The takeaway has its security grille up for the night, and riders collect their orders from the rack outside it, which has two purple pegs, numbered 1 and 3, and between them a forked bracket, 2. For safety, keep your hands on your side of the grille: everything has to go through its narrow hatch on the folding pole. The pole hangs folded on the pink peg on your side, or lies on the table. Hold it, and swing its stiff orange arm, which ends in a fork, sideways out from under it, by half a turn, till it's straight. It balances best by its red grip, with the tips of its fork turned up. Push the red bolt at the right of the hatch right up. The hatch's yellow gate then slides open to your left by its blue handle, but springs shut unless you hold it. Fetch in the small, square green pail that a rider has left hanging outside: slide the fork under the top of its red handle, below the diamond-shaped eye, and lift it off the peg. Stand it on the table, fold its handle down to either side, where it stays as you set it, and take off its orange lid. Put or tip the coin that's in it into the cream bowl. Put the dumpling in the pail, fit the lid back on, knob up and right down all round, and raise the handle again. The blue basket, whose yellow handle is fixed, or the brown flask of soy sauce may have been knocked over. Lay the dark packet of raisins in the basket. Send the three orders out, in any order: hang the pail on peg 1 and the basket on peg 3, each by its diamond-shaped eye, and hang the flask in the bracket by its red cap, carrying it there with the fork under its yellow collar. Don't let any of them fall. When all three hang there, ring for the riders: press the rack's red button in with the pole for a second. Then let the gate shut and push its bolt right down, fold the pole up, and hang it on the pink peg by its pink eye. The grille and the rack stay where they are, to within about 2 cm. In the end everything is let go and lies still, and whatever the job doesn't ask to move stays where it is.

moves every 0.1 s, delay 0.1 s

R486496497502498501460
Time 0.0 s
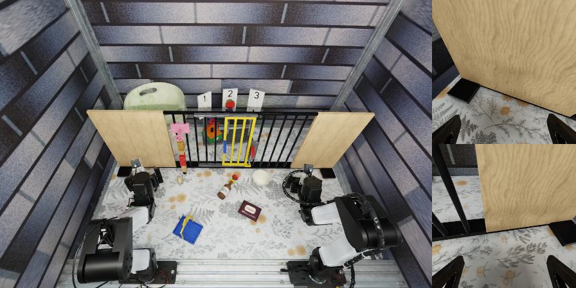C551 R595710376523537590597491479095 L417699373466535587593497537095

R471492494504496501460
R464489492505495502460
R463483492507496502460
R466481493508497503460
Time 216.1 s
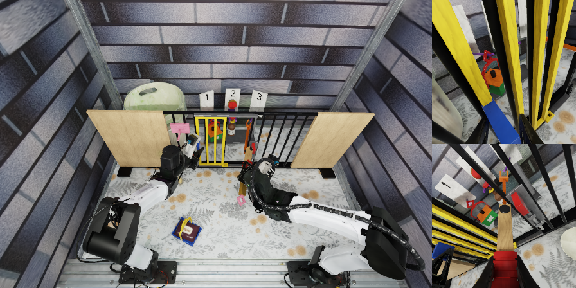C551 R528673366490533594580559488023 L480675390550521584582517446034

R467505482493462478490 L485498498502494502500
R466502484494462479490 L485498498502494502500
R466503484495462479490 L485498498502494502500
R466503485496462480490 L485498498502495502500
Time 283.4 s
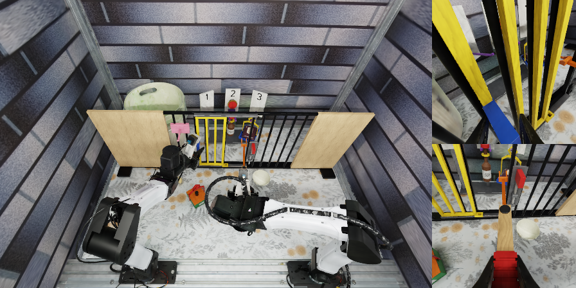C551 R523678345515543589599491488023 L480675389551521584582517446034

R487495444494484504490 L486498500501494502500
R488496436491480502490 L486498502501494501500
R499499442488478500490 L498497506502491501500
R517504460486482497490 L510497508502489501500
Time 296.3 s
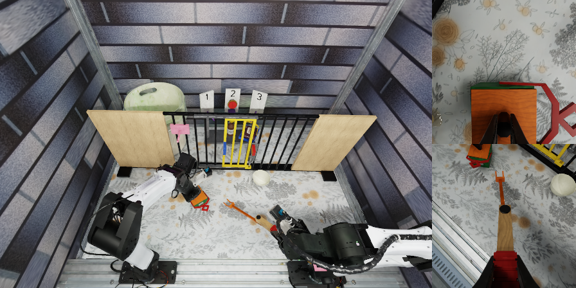C551 R545681304461577550574494567023 L477712352531594517557497418015

L489463494505503498490
L480466489507504497490
L469480485506503497490
L464493481505503498490
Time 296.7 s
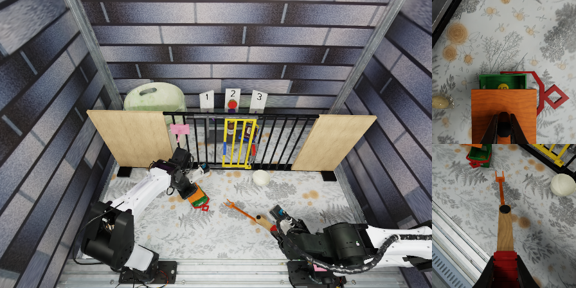C551 R545681304461577550574494567023 L473703351532593520556498417015

L464510477503503499490
L467518478503504499490
L472522482504504499490
L475524487506503499490
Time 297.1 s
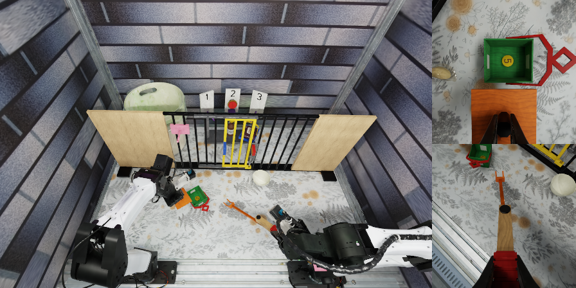C551 R545681304461577550574494567023 L461706344531593520557498418015

L479525491507502499490
L482526493507501499490
L489521499507502499490
L495517503507502498490
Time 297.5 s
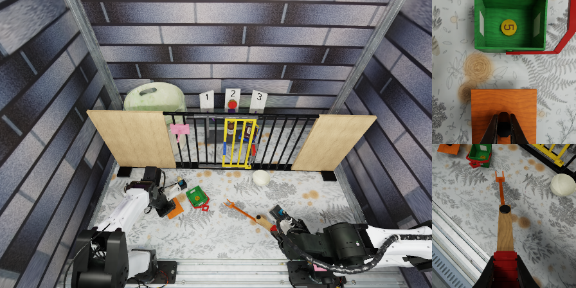C551 R545681304461577550574494567023 L453716338531593519559497419015

L499514504506503498490
L501516501503502498490
L501512500502502499490
L501506501503502499490
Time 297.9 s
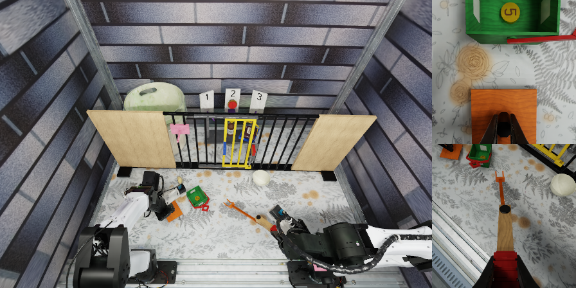C551 R545681304461577550574494567023 L452721337531593519558497419015

L501501503504501499490
L501501502503501499490
L501501500503501499522
L501501500503501499522
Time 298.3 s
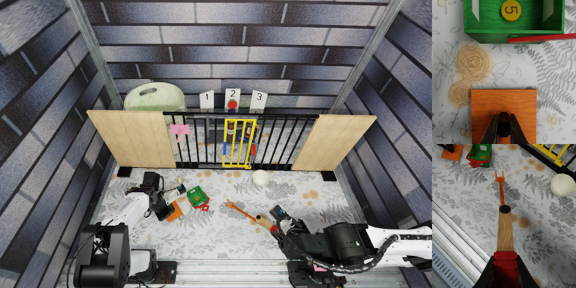C551 R545681304461577550574494567023 L452722338531593520558498418016

L501501500502501499518
L501499501
L501497502
L500498501
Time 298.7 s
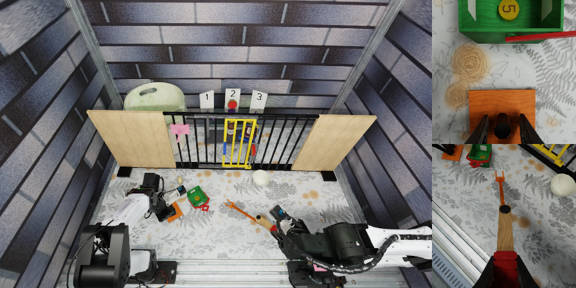C551 R545681304461577550574494567023 L452722337532592521557499418035

L498488495498499500500
L495479488495498500500
L498469495496496501500
L502463505498494502500
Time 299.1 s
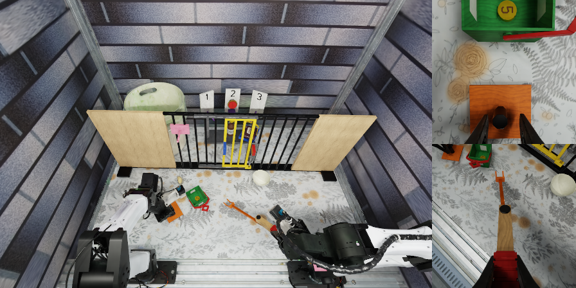C551 R545681304461577550574494567023 L451719336532592521558498418035

L515469512497496503500
L523476513495497504500
L523485510494498504500
L518491510494497504500
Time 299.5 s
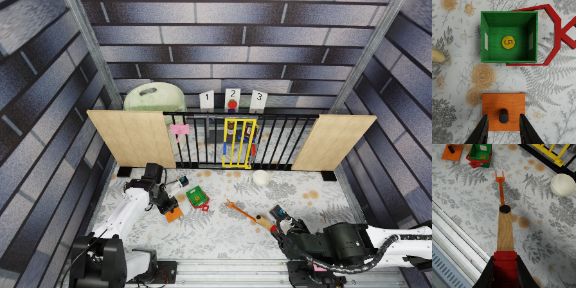C551 R545681304461577550574494567023 L457709341532592522557500418035

L515494510495496505500
L514495510497497505500
L513495511498498504500
L509496510498498504500
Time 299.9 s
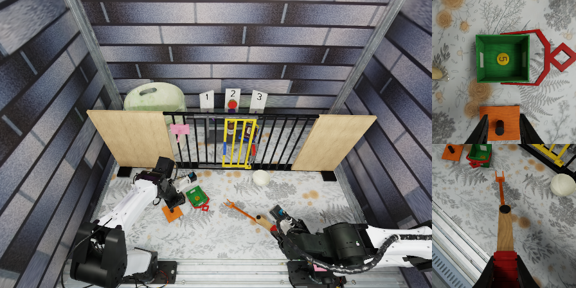C551 R545681304461577550574494567023 L463707343531593518556498417035

L507496509498498504500
L506496508499498504500
L506496507499498504500
L506497507499498504500
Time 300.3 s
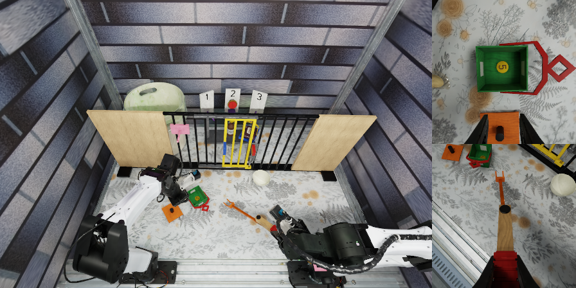C551 R545681304461577550574494567023 L466706345530594518556498417035

L506497508499498504500
L504498507499498503500
L502498505499498503500
L500498504499498503500
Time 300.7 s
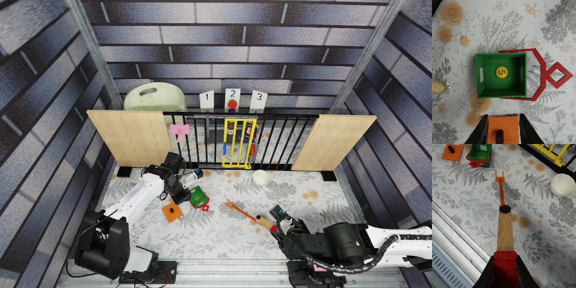C551 R545681304461577550574494567023 L468706346530594517555498417035

L500498504499498503500
L500498504500498503500
L500499504500498503500
L499499503500498503500
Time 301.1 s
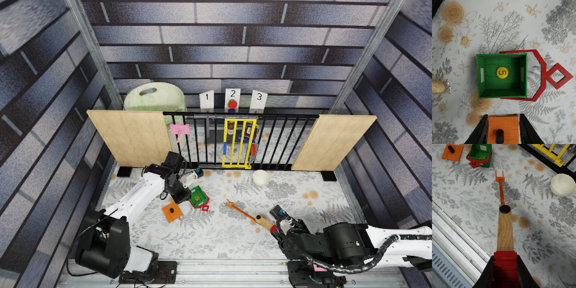C551 R545681304461577550574494567023 L468705347529594517556498417035

L499500502
hold
hold
hold
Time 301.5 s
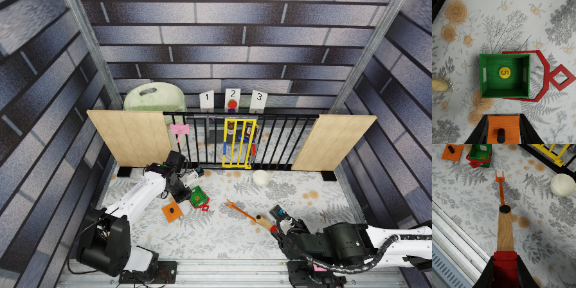C551 R545681304461577550574494567023 L468705347527595517557499418035

hold
hold
L504508503496499506500
L508515505491498513500
L517520510490500515500
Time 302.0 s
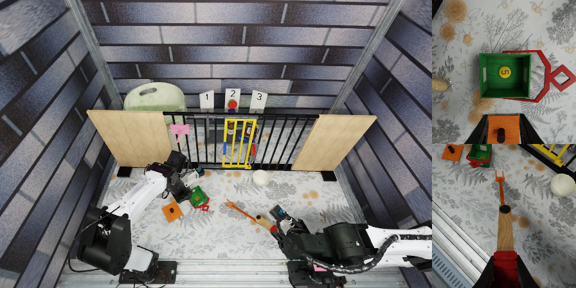C551 R545681304461577550574494567023 L469706348524596515557499418035

L518519511491500513500
L512513509494500510500
L503506504497499506500
L498502500499498503500
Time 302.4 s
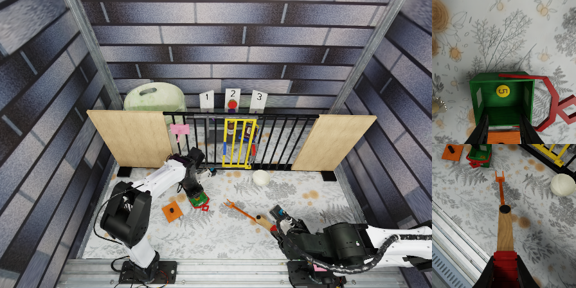C551 R545681304461577550574494567023 L476712352513599507555499417035

L497506499
L499512500
L499512500
L499516499
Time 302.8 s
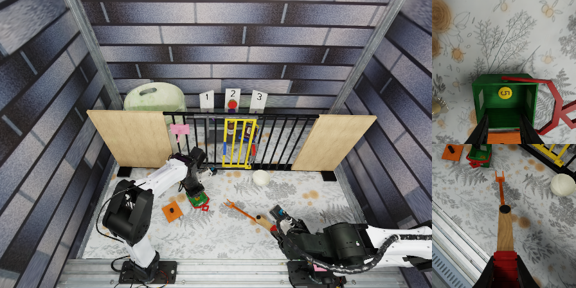C551 R545681304461577550574494567023 L476712353511599507556499417035

L498518497
L498519495
L498516495
L498514496
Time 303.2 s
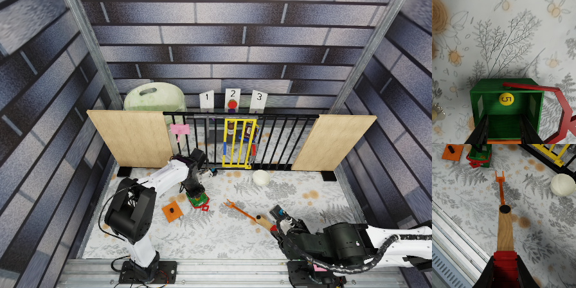C551 R545681304461577550574494567023 L476716353511599507556499417035

L498514496
L498516496
L497518495
L497515495
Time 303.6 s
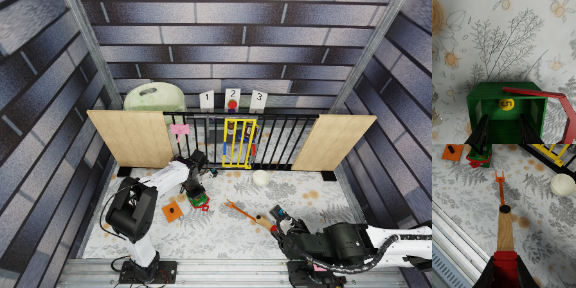C551 R545681304461577550574494567023 L477718354511599507556500417035

L497512495
L497509495
L497508495
L497508494
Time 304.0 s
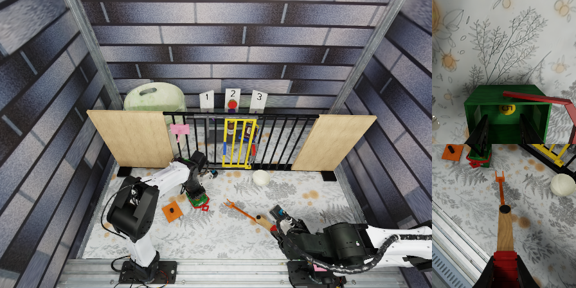C551 R545681304461577550574494567023 L477719354511599508556500417035

L497508494
L497507494
L498504497
L499502499
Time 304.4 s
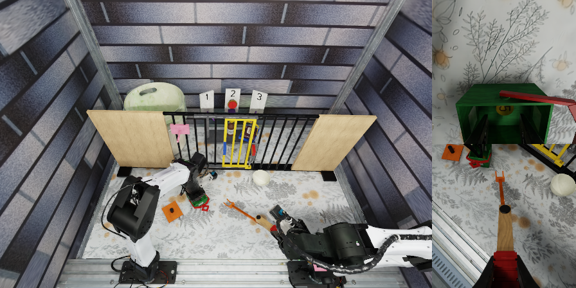C551 R545681304461577550574494567023 L476721352510599506556499417035

hold
hold
L500503500
L500506500
L500507500
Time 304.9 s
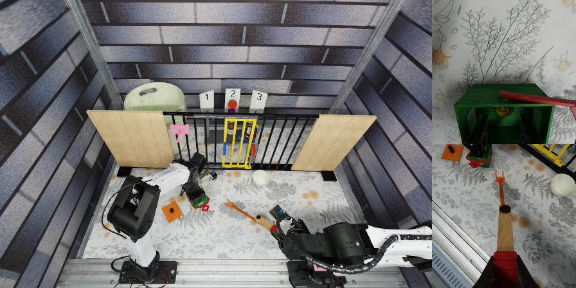C551 R545681304461577550574494567023 L476722352510599506556499417035

L501507500
L501507501
L501506501
L501507501
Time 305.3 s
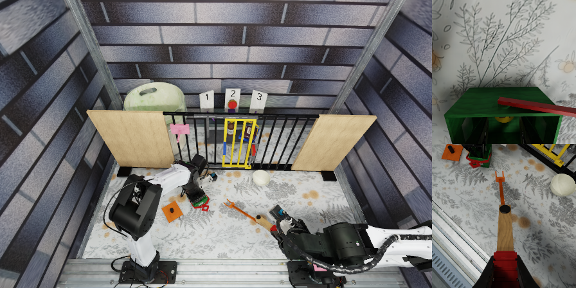C551 R545681304461577550574494567023 L476724352510599506556499417035

L501507501
L501506501
L501506501
L500500500
hold
L500499500
L500498500
L500497499
L500497499
L500496499
L500495499
L500495499
L500495499500500500466
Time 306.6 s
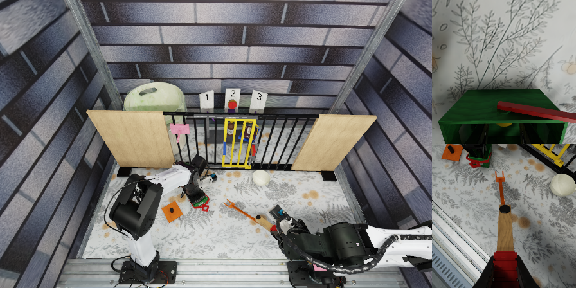C551 R545681304461577550574494567023 L476725352510599506557499418035

L500495499500500500466
L501495498499500499481
L501495499500500499481
L501495499500500499481
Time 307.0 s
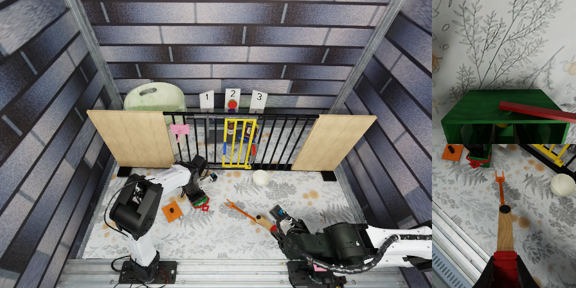C551 R545681304461577550574494567023 L476725352509599506557500418021

L501495499
L501495500
L502495502
L503496503
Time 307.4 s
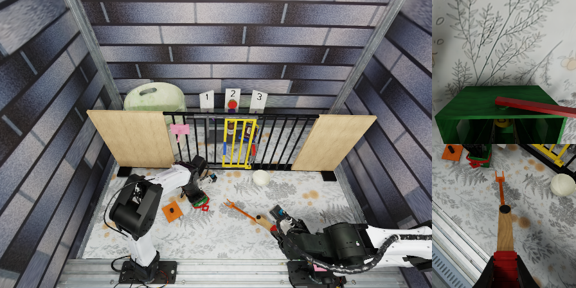C551 R545681304461577550574494567023 L475724351509599504557499418021

L503497504
L502498504
L502498503
L501499503
L501499502
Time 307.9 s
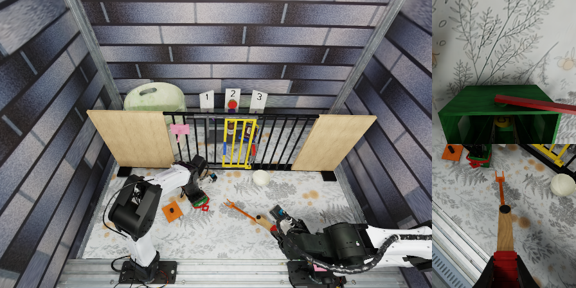C551 R545681304461577550574494567023 L476724351510599505557499418021

hold
hold
L497489496498500501490
L493478491496500502490
L493467491497500502490
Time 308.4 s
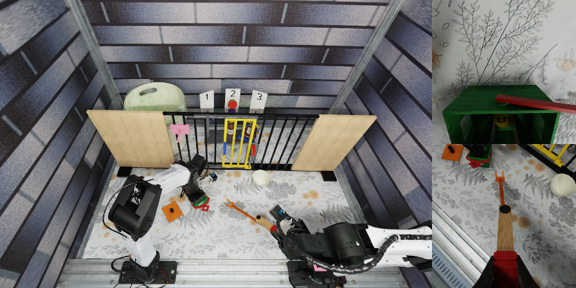C551 R545681304461577550574494567023 L476722352510599505557499418021

L492464491498499501490
L498467498500495499490
L503470504502491498490
L518480508504489496490
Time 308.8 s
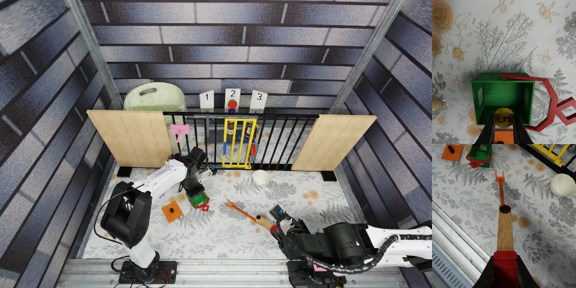C551 R545681304461577550574494567023 L476710352512599508558500419021

L529487509506489495490
L535494507506490494490
L538496511508489494490
L539497516509487494490
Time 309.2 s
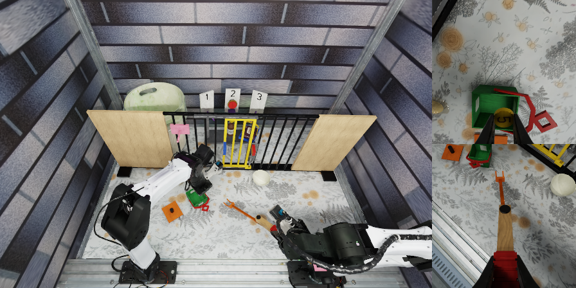C551 R545681304461577550574494567023 L487704354518597516565500424021

L542499518510487494490
L530503517507489496490
L530506517507489496490
L532506518507488496490
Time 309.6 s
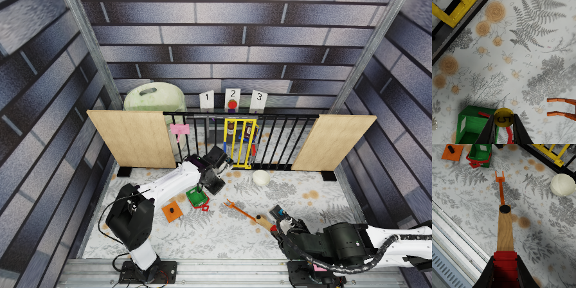C551 R545681304461577550574494567023 L499702356523594524570501428021

L540504520509487495490
L531505517508490496490
L531505517508489496490
L532505518509488496490
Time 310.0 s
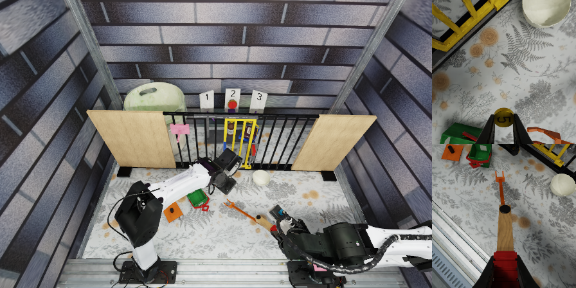C551 R545681304461577550574494567023 L510701358527591531575501434021

L540504521510487495490
L531506517508490497490
L531505517508490496490
L532505518509489496490
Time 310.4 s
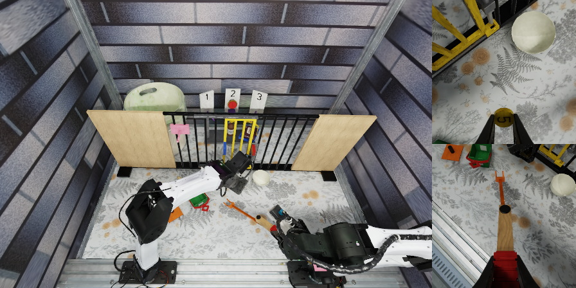C551 R545681304461577550574494567023 L521700360529587539580500440021

L537505519510489496490
L530507515508491497490
L525508513507493498490
L520508514506493499490
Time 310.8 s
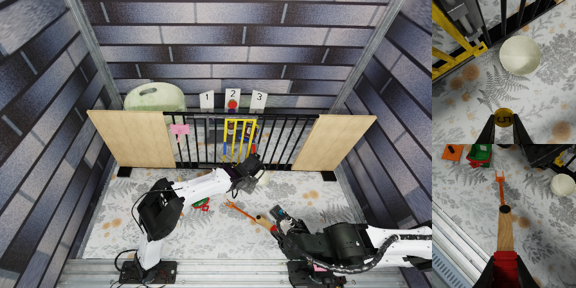C551 R545681304461577550574494567023 L531700362531583546583500444021

L520508515506494499490
L519509512506494499490
L516510510505495500490
L513510510504495500490
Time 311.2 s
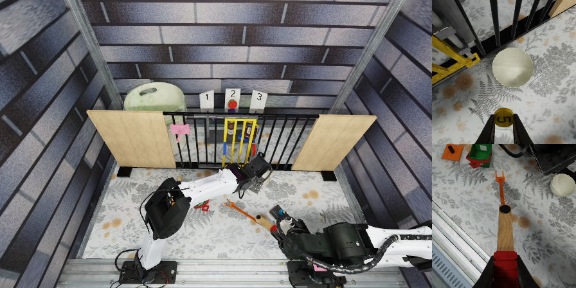C551 R545681304461577550574494567023 L537699363532581549585499447021

L511510511504496500490
L509511511504496501490
L509511510504496501490
L511511509504497501490
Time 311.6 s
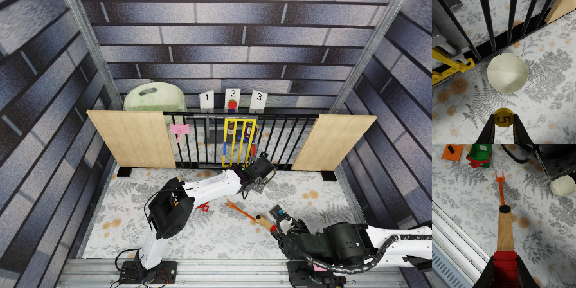C551 R545681304461577550574494567023 L541699364533580551586498449021

L508511509504497501490
L505511509504497502490
L502511509503497502490
L501511509503497502490
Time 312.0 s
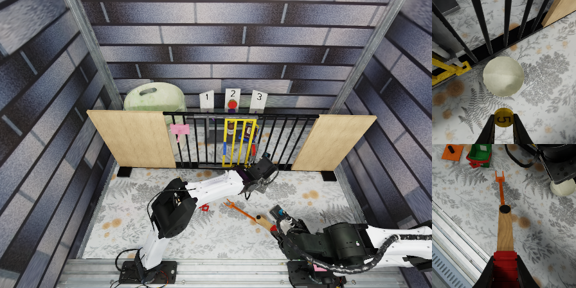C551 R545681304461577550574494567023 L543699364533579552586498449021

L501512508503497502490
L501512508503497502490
L501511507502498502490
L500507504
